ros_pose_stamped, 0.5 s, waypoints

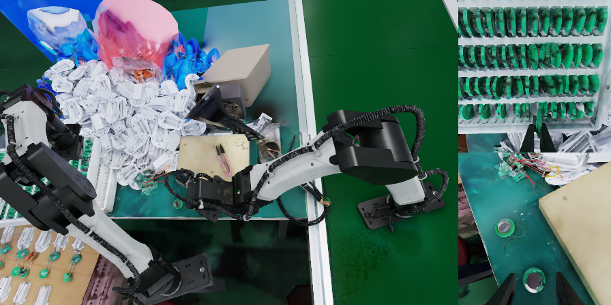R 177 171 38, 47 48 -75, 70 -71 -2, 42. L 389 477 115, 7 18 -98, 97 -23 3, 6. Camera -105 58 755, 48 1 -88, -27 -95 -15
right_pose: {position: {x: 0.1769, y: 0.1706, z: 0.0377}, orientation: {x: -0.866, y: -0.351, z: -0.327, w: 0.142}}
right_gripper: {position: 0.0419}
left_pose: {position: {x: 0.3885, y: 0.4772, z: 0.1150}, orientation: {x: -0.779, y: -0.620, z: -0.084, w: 0.051}}
left_gripper: {position: 0.0065}

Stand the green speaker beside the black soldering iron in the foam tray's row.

right_pose: {position: {x: 0.1771, y: 0.1706, z: 0.0377}, orientation: {x: -0.866, y: -0.351, z: -0.327, w: 0.142}}
right_gripper: {position: 0.0424}
left_pose: {position: {x: 0.3861, y: 0.4786, z: 0.1087}, orientation: {x: -0.776, y: -0.623, z: -0.076, w: 0.060}}
left_gripper: {position: 0.0016}
